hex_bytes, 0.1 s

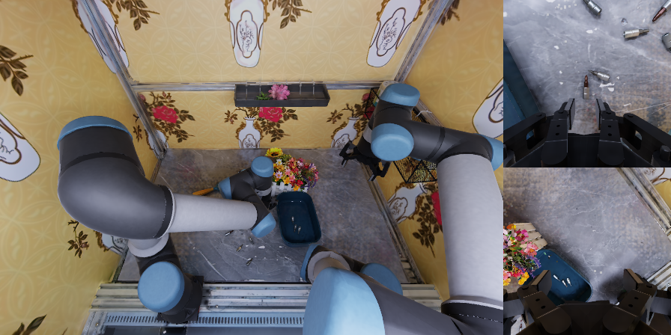R 350 562 446, 1 100 -1, 74 -1 -67, 85. L 27 816 450, 0 100 0, -95 0 30, 26. Camera 880, -1 77 64, 100 2 0

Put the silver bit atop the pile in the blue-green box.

8008008008008008000058097FF842800800800B04
